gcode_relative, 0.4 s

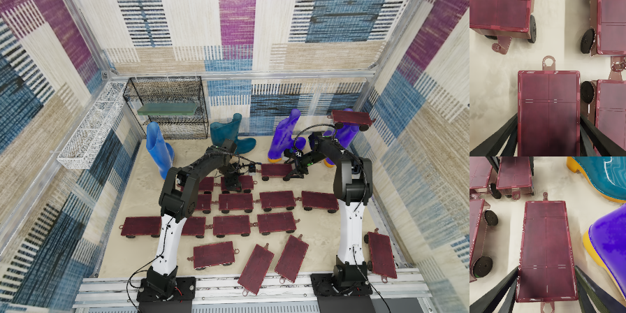R 471 -197 49, 4 70 -72, 100 -7 -1, 75. L 411 38 41, 0 -43 -90, -100 -5 2, 75. Camera -114 57 879, 63 0 -78, -2 -100 -2

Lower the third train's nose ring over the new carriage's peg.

T1 G91 G1 X-34.3 Y-11.0 Z32.8 A0.2 B-0.1 C2.5 S64.2
T2 G91 G1 X0.1 Y0.9 Z10.2 A0.1 B-0.1 C0.0 S69.5
